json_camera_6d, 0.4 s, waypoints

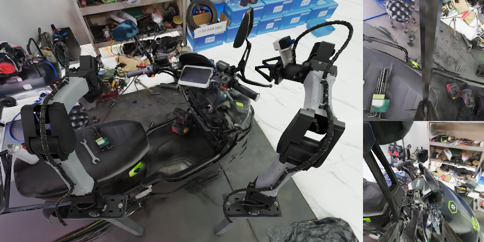R 298 -206 772, -70 -36 61, 69 -57 46, 50. L -382 -125 926, -28 4 96, 65 -72 23, 5. Camera 950, -1 -55 -83
{"right": {"position": [0.298, -0.206, 0.772], "rotation": [-0.183, -0.743, -0.644, 0.685, -0.566, 0.458], "gripper": 0.050}, "left": {"position": [-0.382, -0.125, 0.926], "rotation": [-0.703, -0.689, -0.176, 0.652, -0.723, 0.227], "gripper": 0.005}}

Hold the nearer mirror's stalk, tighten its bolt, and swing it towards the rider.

{"right": {"position": [0.298, -0.206, 0.772], "rotation": [-0.185, -0.742, -0.644, 0.686, -0.567, 0.457], "gripper": 0.050}, "left": {"position": [-0.261, -0.251, 0.857], "rotation": [-0.766, -0.434, -0.475, 0.591, -0.766, -0.252], "gripper": 0.000}}
